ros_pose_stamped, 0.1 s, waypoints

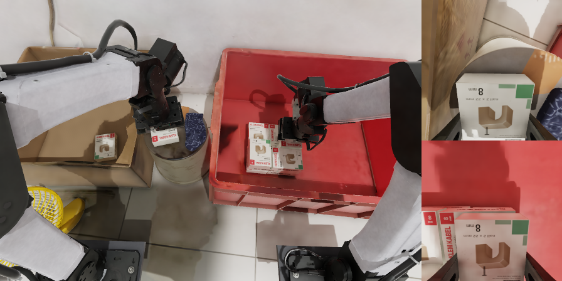R 374 -241 83, 25 -3 -97, -7 -100 1, 65. L 328 137 210, 13 3 -99, 26 -97 1, 65. Camera 46 6 730, 43 1 -90, 3 -100 0
right_pose: {position: {x: 0.3743, y: -0.2409, z: 0.0833}, orientation: {x: 0.991, y: -0.032, z: 0.126, w: 0.010}}
right_gripper: {position: 0.0653}
left_pose: {position: {x: 0.3276, y: 0.1365, z: 0.2101}, orientation: {x: -0.989, y: -0.131, z: -0.067, w: 0.005}}
left_gripper: {position: 0.0652}

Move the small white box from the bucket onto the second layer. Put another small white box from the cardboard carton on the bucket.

right_pose: {position: {x: 0.3737, y: -0.2403, z: 0.0831}, orientation: {x: 0.991, y: -0.031, z: 0.132, w: 0.008}}
right_gripper: {position: 0.0843}
left_pose: {position: {x: 0.3295, y: 0.1367, z: 0.2121}, orientation: {x: -0.989, y: -0.131, z: -0.067, w: 0.004}}
left_gripper: {position: 0.0838}
